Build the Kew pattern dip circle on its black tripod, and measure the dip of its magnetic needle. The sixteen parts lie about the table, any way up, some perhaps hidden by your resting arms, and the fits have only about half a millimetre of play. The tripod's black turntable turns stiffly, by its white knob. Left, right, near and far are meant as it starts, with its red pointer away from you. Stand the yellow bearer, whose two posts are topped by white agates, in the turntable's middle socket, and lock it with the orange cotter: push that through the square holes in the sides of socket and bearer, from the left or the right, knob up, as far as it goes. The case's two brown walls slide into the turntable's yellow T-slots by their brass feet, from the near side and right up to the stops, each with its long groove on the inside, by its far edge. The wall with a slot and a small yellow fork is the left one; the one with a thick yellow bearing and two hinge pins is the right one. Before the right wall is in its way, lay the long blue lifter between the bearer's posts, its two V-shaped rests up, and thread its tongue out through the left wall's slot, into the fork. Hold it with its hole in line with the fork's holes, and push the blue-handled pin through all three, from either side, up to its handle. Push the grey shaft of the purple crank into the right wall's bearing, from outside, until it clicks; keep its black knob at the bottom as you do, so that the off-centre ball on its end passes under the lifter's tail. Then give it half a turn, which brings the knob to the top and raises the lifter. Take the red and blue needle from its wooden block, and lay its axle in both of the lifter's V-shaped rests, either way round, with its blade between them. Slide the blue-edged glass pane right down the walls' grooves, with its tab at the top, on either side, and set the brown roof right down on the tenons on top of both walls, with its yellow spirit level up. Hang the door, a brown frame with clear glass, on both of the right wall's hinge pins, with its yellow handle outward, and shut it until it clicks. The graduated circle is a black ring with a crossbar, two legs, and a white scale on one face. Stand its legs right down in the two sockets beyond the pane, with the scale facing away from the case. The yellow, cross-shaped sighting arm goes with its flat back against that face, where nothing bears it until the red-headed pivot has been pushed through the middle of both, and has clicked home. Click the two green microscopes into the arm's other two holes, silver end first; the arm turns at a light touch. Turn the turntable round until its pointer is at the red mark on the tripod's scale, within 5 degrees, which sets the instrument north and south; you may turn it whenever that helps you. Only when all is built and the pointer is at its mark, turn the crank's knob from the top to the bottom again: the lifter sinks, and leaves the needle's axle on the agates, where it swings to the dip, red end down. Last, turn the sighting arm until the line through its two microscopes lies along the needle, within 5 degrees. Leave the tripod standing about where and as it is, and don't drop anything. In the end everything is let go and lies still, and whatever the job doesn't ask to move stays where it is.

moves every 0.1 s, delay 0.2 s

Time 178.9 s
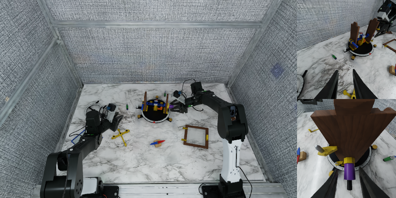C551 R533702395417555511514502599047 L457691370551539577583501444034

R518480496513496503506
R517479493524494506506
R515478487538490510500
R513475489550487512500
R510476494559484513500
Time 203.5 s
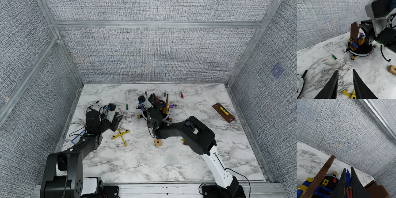C551 R505679404505488599580441489011 L457691370551539577583501444034

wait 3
R499500500501499499490
R498501500502498499490
R498502500
hold
R499498499
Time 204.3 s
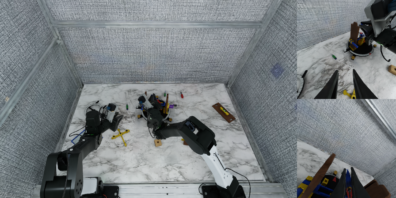C551 R505680404504489599580441490011 L457691370551539577583501444034

R499496499
R499496499
R498496500
R499497500
R498498500
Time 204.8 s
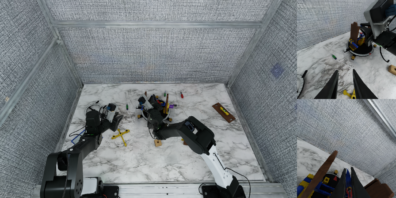C551 R505682404504489599580440490011 L457691370551539577583501444034

R499499500
R498500499
R498502499
R498503499
R499503500
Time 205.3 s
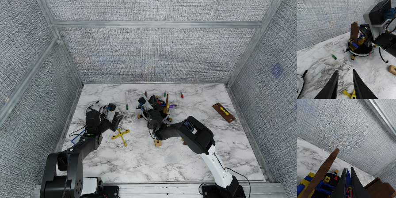C551 R505683404504489599579440491011 L457691370551539577583501444034

R499502500
R499500500
R499498499
R499498500
R499499500
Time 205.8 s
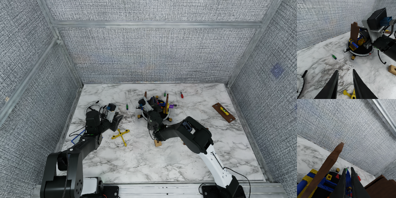C551 R505686404503489599579440491011 L457691370551539577583501444034

hold
hold
hold
hold
hold
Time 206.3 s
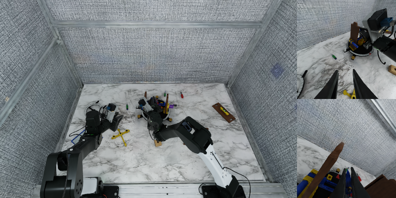C551 R505686404503488599580441491011 L457691370551539577583501444034

hold
hold
hold
hold
R500498500500500500520 L495496501496496498500
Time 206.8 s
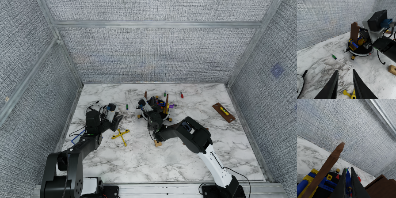C551 R505687404503487599579440490011 L457691370551539577583501444034

R500498500500500501520 L490493503493492496500
R499492492501501502516 L485499502486488494513
R497485484502501503500 L482505501481484493513
R498485477502501503500 L476523496469478491507
R499484472502501503500 L472538491459474489500
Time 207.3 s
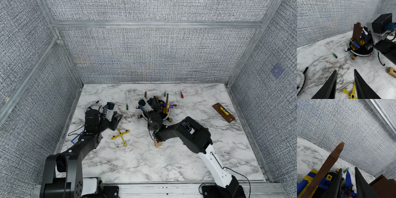C551 R505687404503487599579440490028 L455690371548543577586495449043

R499479463503495505500 L466539487455469489500
R499471457504490508500 L463539483453465489500
R525477456498485506500 L463537476453463490500
R546487458491480505500 L462535472453461492500
R564497456481476507500 L462532468454461494500
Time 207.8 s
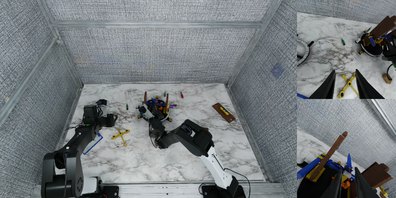C551 R507690393499491600577437495028 L446696370532568566594469486046

R570504459474474510500 L463529465454460496500
R568506460469474516500 L466524463458463498500
R562510459465473521500 L469520463461466500500
R552510466466477523500 L473516464466470502500
R544512470467479524500 L476513467470474503500
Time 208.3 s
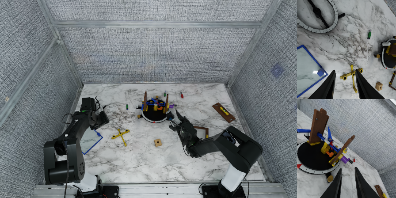C551 R539688378477514596579445526028 L434702365514591538585469542046

R529508479472481522500 L480510469474478503500
R521502486477484520500 L482508472477481503500
R511506490480486518500 L485507474479484503500
R508506494482489516500 L487506476481487504500
R505507494485491514500 L490505478483489503500
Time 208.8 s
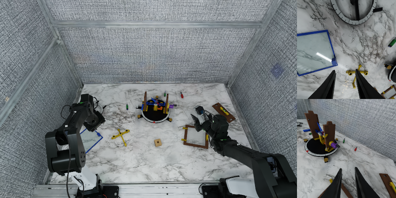C551 R563687375461531586585477547028 L427704360506599516570485570046

R504507495487492512500 L492504479485491503500
R502505494491494509500 L493506480487493503500
R502503494495495507500 L494508481489495502500
R498500495497496505500 L495508483490497502500
R496499495498497504500 L496507484491498502500
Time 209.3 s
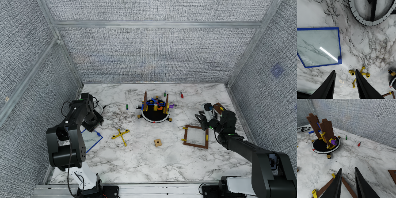C551 R568689375452537579584495554028 L425705358503600506563493578046

R495497496499497503500 L497506485491498502500
R495496496499498503500 L497505485492498501500
R496497497499498502500 L498505485492498501500
R496497497 L498505485492499501500
R497497497 L498505487493499501500
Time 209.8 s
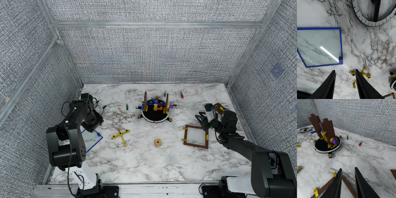C551 R568690375449537578583498555028 L425705357502600505562495579046

R498496498 L498503490495499501500
R498496499 L499502494497499501500
R499495500 L499500497
R500495500
R500496501
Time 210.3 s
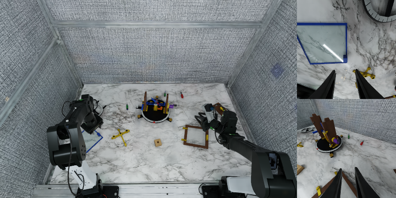C551 R568690374448538576583500556028 L424706354501600498561501579046

R499498500
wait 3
L503512499498501500500
L506523498497503501500
L505530498496502501500
L504532498497502500500
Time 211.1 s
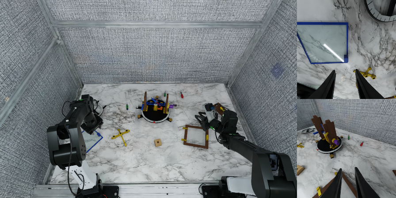C551 R568689374448537577583500556028 L424707353501600497561502580046

L502526502
L501521504
L500513506
L499506508503500501500
L499503507
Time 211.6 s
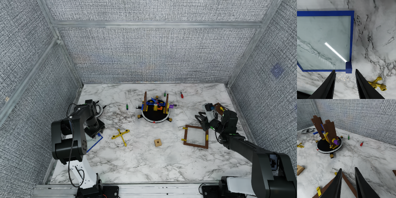C551 R568689374448537577583500556028 L425717352501600492561506579046

L500503505
L500503504
L501502503
L501502502
L501502502
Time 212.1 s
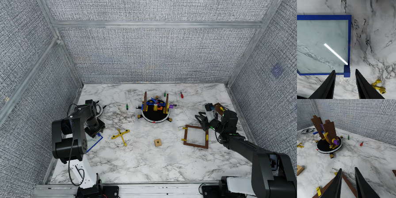C551 R568689374448537577583500556028 L424718353500600494561504579046

L501502502
L501502501
hold
hold
hold
L501501498
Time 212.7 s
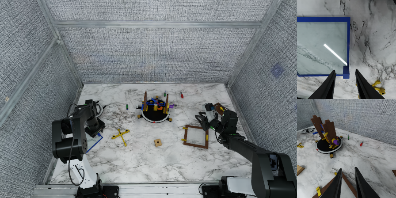C551 R568689374448537577583500556028 L424719354500600495561504579046

hold
hold
hold
hold
L500500500500501500460
L500500500500501500460
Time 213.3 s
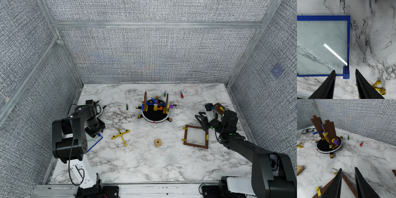C551 R568689374448537577583500556029 L424719354500600495561504579046

L500500500500501500474
L500500500500500500488
L500500499500500500488
L500500499500500500488
L499491503501500500490
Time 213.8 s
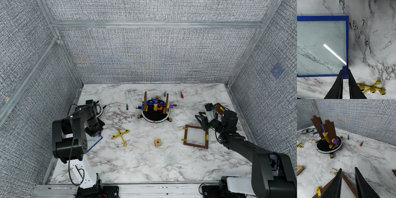C551 R568689374448537577583500556029 L424719354500600495561504579014

L499483506503500500490
L499480504
L499476502502500500490
L499470501502500500490
L499464501502500500490
L500454506505498502490
L501446509507497504490
L517436523519496508490
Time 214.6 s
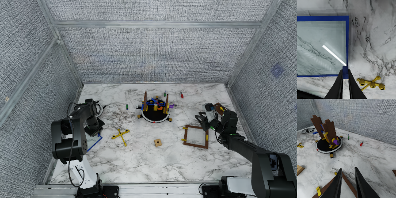C551 R568689374448537577583500556029 L425715352501600492561506579014

L531429534529495511490
L549424539536495511490
L556422543540494509490
L557422545543492505490
L557421546545490502490
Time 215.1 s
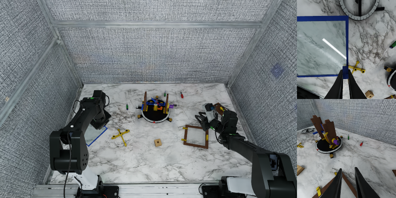C551 R568689374448537577583500556029 L441694360491598518564492577014

L557418546547489496490
L558412547549489492490
L560414550548490488490
L562416552547491485490
L563413551547491479490
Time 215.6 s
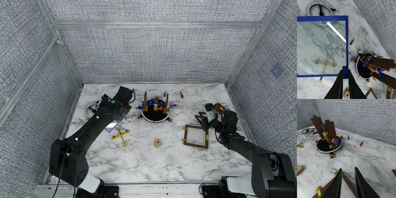C551 R568689374448537577583500556029 L465678371490584554563464569014

L564413549546492475490
L564411545545493470490
L564404543545495466490
L561404540541496464490
L557406536538497463490
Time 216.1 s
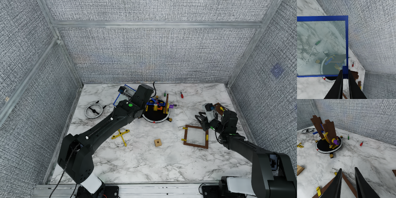C551 R568689374448537577583500556029 L492660385502555584550427546014

L549413530533498465490
L542420524529499467490
L534426519526501469490
L529429516524502471490
L520452511519502478490
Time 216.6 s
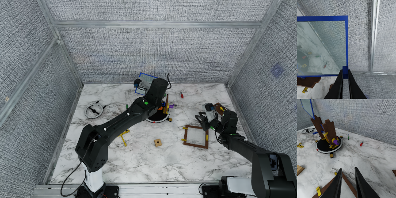C551 R568689374448537577583500556029 L514644397514525596524405521014

L515474507514502483490
L508484503511501488490
L505490501509501490490
L502487500508500492490
L500483500508500492490
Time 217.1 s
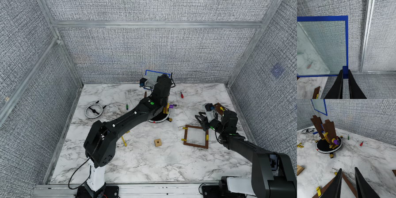C551 R568689374448537577583500556029 L521642401517513598510401512013

L500476500509500492490
L500473500509500492490
L500472500509500492490
L500472500509500492490
L500473500508500493490
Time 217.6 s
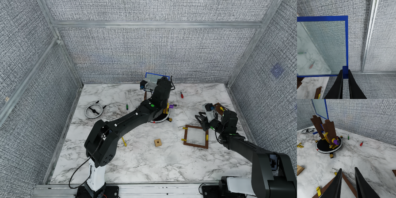C551 R568689374448537577583500556029 L521645401517513598510401512013

L501474499508500493490
L501476499507500493490
L500478499506500494490
L500482499505500496490
L500486499504500497490
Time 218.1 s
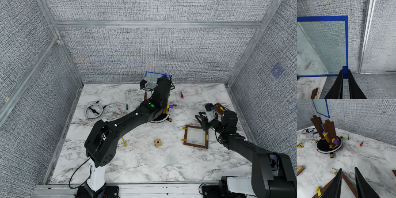C551 R568689374448537577583500556029 L521643401517509598507401508013

L500489499503501498490
L500492499
L500494499
L500495499
L500496499
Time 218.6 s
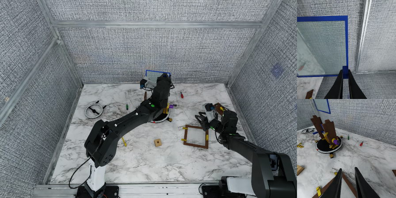C551 R568689374448537577583500556029 L521640401517505598503400504013

L499496499
L499496499
L499496499
L499496499
L499496499
L499496499
L499497499
L499498500
L500499500
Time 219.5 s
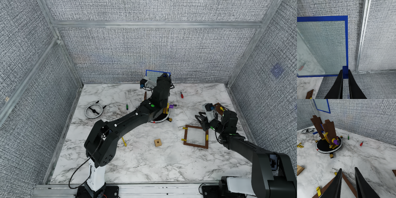C551 R568689374448537577583500556029 L521639401517505598504400504013

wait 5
L500502500
L500502500
L498500496501499500490
L496497491502498499490
L496502490502497499490
L498508489502497499490
L502521494501498500490
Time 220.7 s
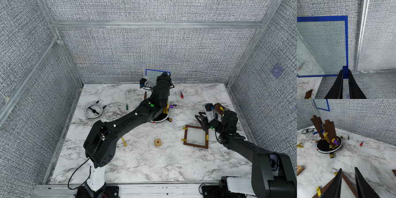C551 R568689374448537577583500556029 L521637400517504598503400503013

L506531499499499501490
L504528501
L503524502
L503525503
L503526503497499502490
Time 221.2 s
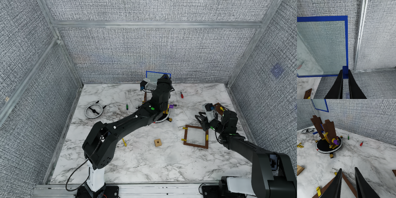C551 R568689374448537577583500556029 L522638398517501598502400501013

L503527503497499503490
L503528503497499503490
L503529503497499503490
L503529503497499503490
L503528503497499503490
L503528503497499503490
L503527503497499503490
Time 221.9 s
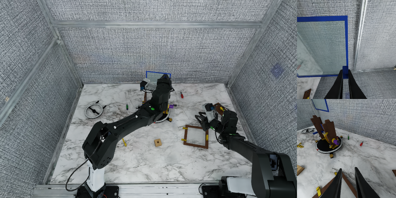C551 R568689374448537577583500556029 L522638398517501598501400500013

L503525503497499503490
L503519502
L502509501
hold
L499497500
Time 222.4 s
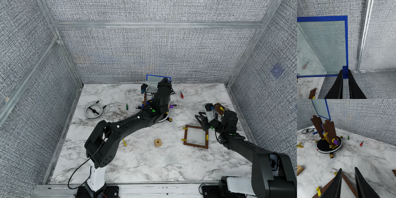C551 R568689374448537577583500556029 L522645398517504599504400503013

L499497500
L499498500
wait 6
L498500501
L496501502500499499490
L497501502
L498502501
L499503501
L499503500
L499505500
L499505501
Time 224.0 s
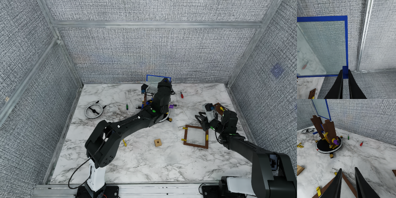C551 R568689374448537577583500556029 L522645398516503599504400503013

L499506501
L499505501
L499506501
L499507501
L499507501
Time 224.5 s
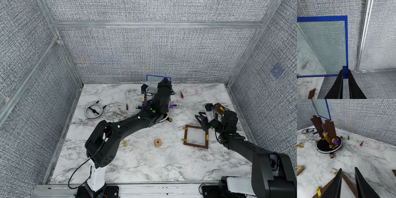C551 R568689374448537577583500556029 L522645398516503599503400502013

L499507501
L499507501
L499508501
L499510502
L498512502499499498490
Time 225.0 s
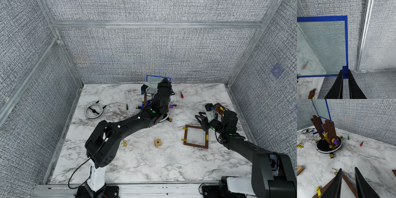C551 R568689374448537577583500556029 L522646398516503599503400502013

L498513503
L497515503
L498515503
L498516503
L499516504
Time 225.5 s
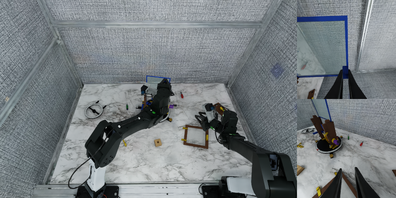C551 R568689374448537577583500556029 L522646398516501599502400501013

L499517504
L499516504497500500490
L499516504497500500490
L499514503
L498513503
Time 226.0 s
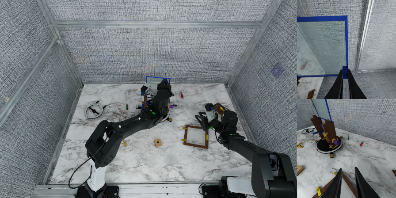C551 R568689374448537577583500556029 L522647398516501599501400501013

L499512503
L499508502
L500503501
hold
hold
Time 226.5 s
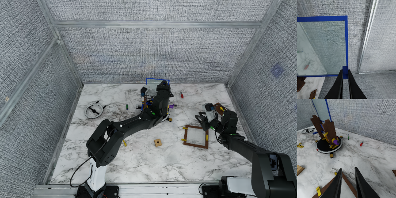C551 R568689374448537577583500556029 L521651399515503599501400503013

hold
R504504505496505501500 L500499499500500500514
R508508509493510501500
R518512515489519501540 L500507501499501500500
R525516520486525502540 L499515502499501501490
R539520526483535503540 L505522498499502501490
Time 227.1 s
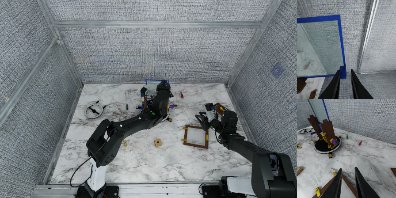C551 R569690375452539579585501552037 L521651399515503599501400503026

R550524529481543504528 L512526494499504500494
R558526529481551504519 L511527495500502500500
R563526527482555503506 L505527497500500499500
R565525524486558501500 L504533497
R568524520489559499500 L503535498
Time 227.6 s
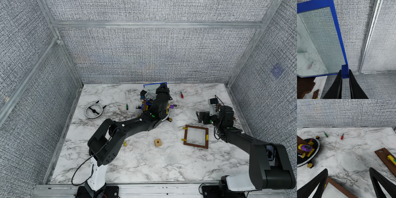C551 R583696385486553584599510511093 L521657399515503599501400503017

R564522515493556496500 L503538498
R561519511496553494500 L503546499496500503500
R553514507499546492500 L503554499494500505500
R546511504500541492500 L503562499492500508500
R538508501501534492500 L503568499490500510500
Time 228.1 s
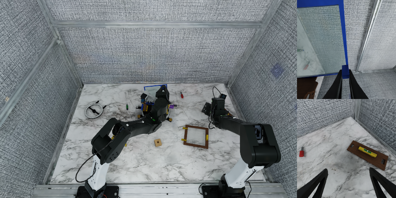C551 R607705395541561568583505444093 L521659398516494599492400495017

R531507500502529492500 L503573499488500512500
R525506499501523492500 L503577500486500514500
R521506498501520492500 L503581500484500516500
R517505499501516493500 L503584500483500517500
R514505498501514493500 L503586501482499518500
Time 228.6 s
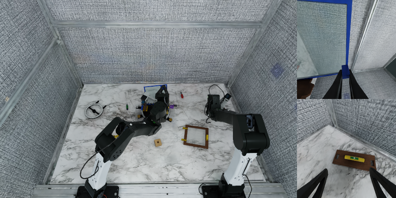C551 R617707397563556554563503423093 L521659398515485598485402488017

R512505498500511495500 L504586501481499519500
R510506499499509496500 L504587501480499519500
R507505499499507497500 L503592502478500521500
R506505498498505497500 L503597503477500522500
R505506496497504497500 L503597503476500522500
